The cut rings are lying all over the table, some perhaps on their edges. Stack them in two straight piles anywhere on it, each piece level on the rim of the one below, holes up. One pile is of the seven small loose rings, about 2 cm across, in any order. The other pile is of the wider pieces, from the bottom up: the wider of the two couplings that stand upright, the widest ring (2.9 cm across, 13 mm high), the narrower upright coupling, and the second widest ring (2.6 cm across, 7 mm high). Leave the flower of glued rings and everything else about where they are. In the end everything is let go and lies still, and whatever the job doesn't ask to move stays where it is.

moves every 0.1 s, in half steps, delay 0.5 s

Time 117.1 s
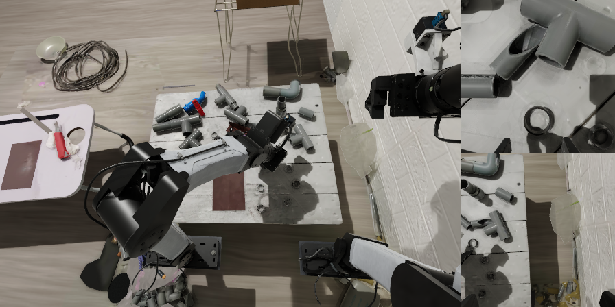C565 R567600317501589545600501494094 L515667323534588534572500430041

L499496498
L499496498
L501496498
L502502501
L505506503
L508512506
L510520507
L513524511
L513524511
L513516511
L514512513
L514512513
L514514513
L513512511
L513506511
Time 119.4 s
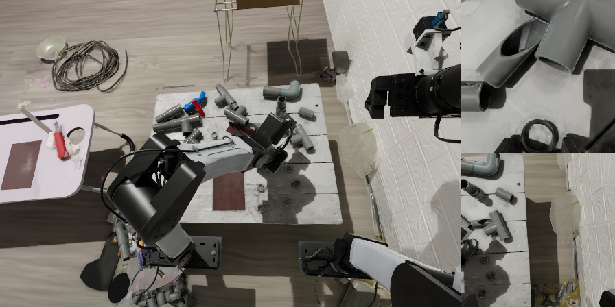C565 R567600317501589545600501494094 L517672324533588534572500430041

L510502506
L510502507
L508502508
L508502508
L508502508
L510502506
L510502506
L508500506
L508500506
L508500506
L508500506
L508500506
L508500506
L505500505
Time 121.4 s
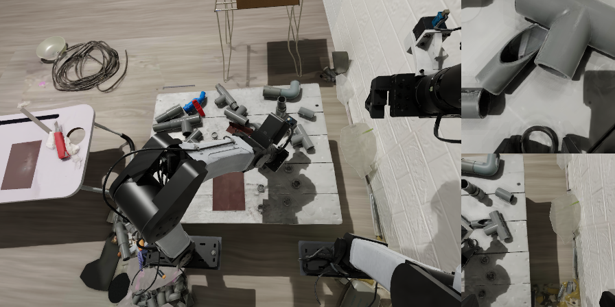C565 R567600317501589545600501494094 L517672325534587534572500430041

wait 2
L499500498500500500495
L499500498500500500495
L499500498500500500494
L499500498500500500494
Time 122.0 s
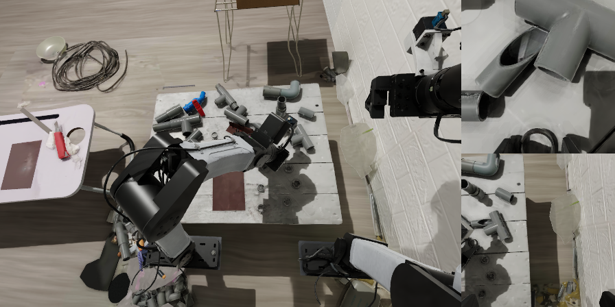C565 R567600317501589545600501494094 L518672325534587535572500430041

L499500498500500500494
L499500498500500500494
L499500498500500500494
L498500499500500500494
L498500499500500500494
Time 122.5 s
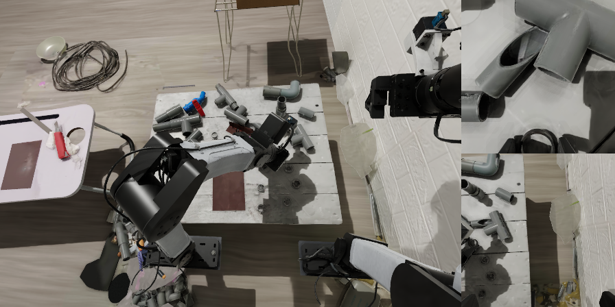C565 R567600317501589545600501494094 L518672325534587535572500430034

L498500499500500500494
L498500499500500500495
L498500499500500500495
L498484499500498500507
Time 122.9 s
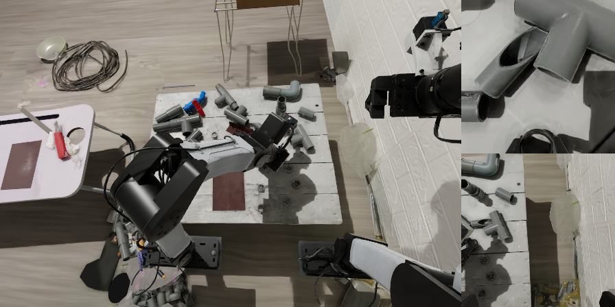C565 R567600317501589545600501494094 L518672325534587535571500430026

L498468499
L504438522500494500500
L509410545500490500500
L517394576503486497500
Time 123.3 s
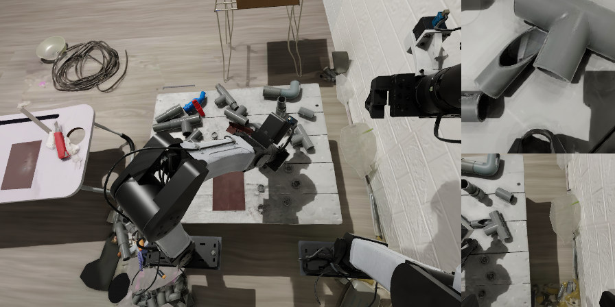C565 R567600317501589545600501494094 L518672325534587535571500430024

L510402587502484499500
L495430585497482503500
L489458578492484508500
L484474567490484509500
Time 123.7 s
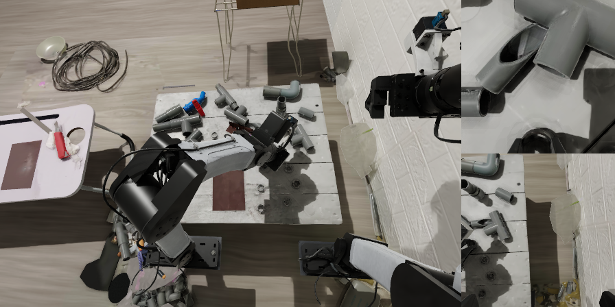C565 R567600317501589545600501494094 L517672324533588533571500430024

L484474563492486508500
L484480540493490506500
L486482537495490505500
L485488533495490505500
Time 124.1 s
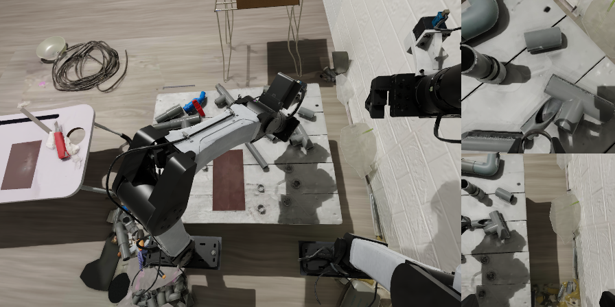C565 R567600317501589545600501494094 L524652341535585540575500434024

L487490535495492504500
L487490535497492503500
L486492531497492503500
L489492528497494503500
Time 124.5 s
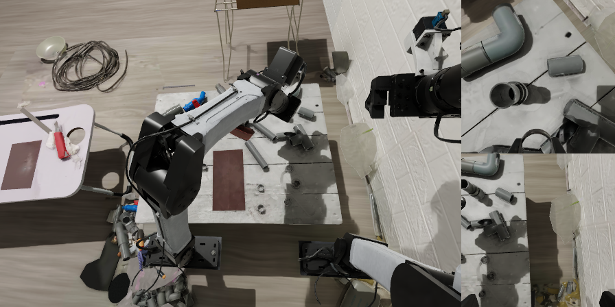C565 R567600317501589545600501494094 L524647351532586540579500438024

L489496522499494502500
L489500520499494502500
L489502520499494502500
L491500526499494502500
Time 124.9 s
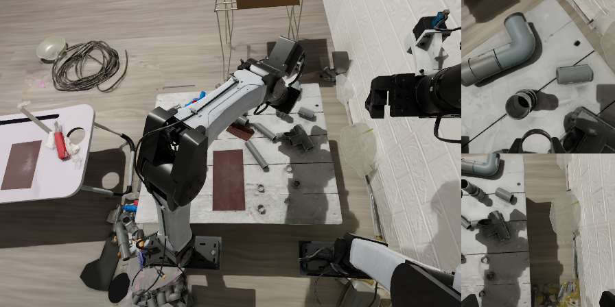C565 R567600317501589545600501494094 L523646355530587540580500440024

L490498524
L488502518
L489506513
L491506511
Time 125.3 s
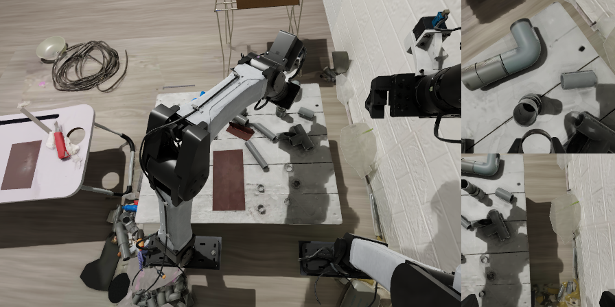C565 R567600317501589545600501494094 L523645358529587539581500441024

L491506511
L491504511
L491502511
L491502511
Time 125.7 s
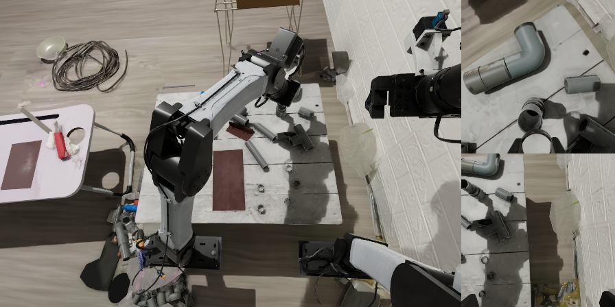C565 R567600317501589545600501494094 L523645360529587539581500442024

L491502511
L491502511
L491502511
L493502510
L498498507
L501496504
L501494502
L501496502
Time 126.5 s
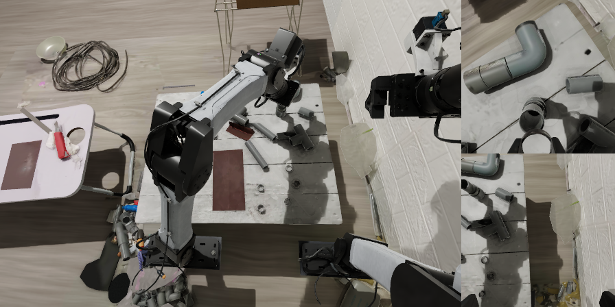C565 R567600317501589545600501494094 L523646360528588539582500442024

L501496502
L501496502
L501496502
L501496502
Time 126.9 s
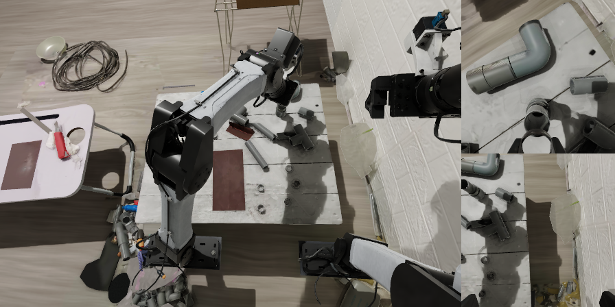C565 R567600317501589545600501494094 L522647361528588539582500443024

L501496502
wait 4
L500504500
L503506503
L504508505
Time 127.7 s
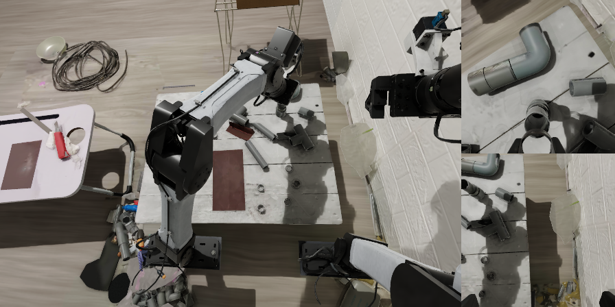C565 R567600317501589545600501494094 L522646361528588540582500443024

L506510507
L505510505
L506508507
L506506507
L507506509
L507506509
L507506509
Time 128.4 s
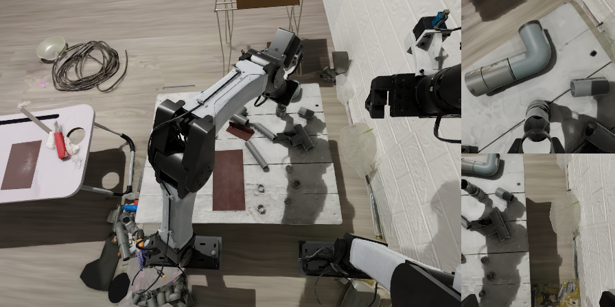C565 R567600317501589545600501494094 L523648362527588539582500443024

L506508507
L505510505
L503512503
L502516501
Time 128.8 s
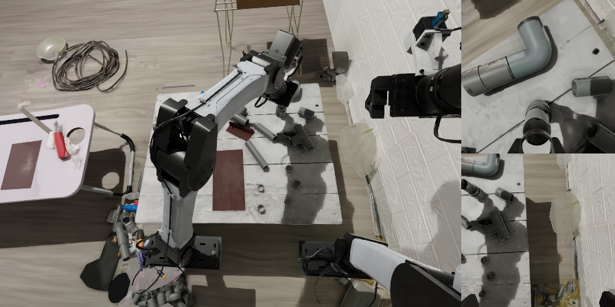C565 R567600317501589545600501494094 L523649362527589538582500443024

L502520499
L499522498
L499522496
L499520496
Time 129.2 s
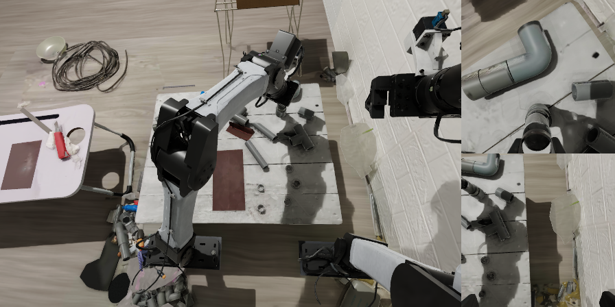C565 R567600317501589545600501494094 L523649363528588539582500443024

L499516498
L499514498
L499514498
L499514498
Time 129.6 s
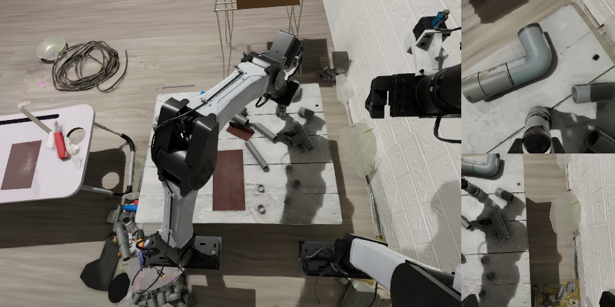C565 R567600317501589545600501494094 L523650363528588539582500443024

L499514498
L499512498
L499506498
hold
hold
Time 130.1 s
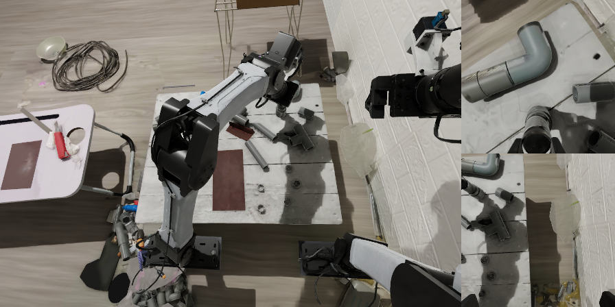C565 R567600317501589545600501494094 L523651363528588539582500443024

hold
hold
L500500500500500500516
L500498500500500500516
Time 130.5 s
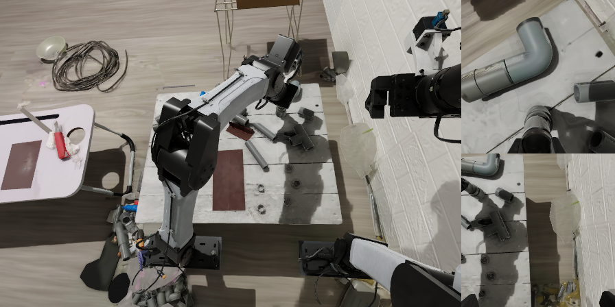C565 R567600317501589545600501494094 L523652363528588539582500443024

L500498500500500500510
hold
hold
hold
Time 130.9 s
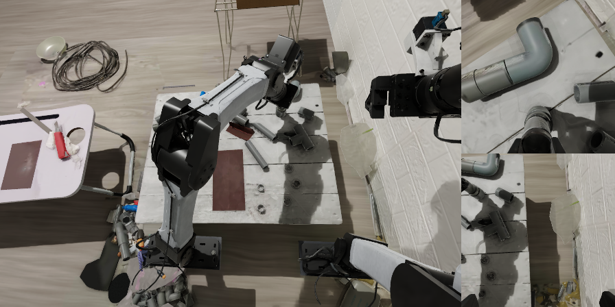C565 R567600317501589545600501494094 L523652363528588539582500443024

L500486500
L500472500
L500462500
L502452499
L500456500
L499464496
L499474496
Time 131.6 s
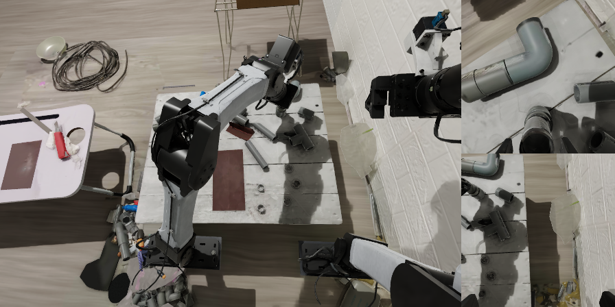C565 R567600317501589545600501494094 L523652363528588539582500443039

L499478496
L499478498
L500478500
L502478499
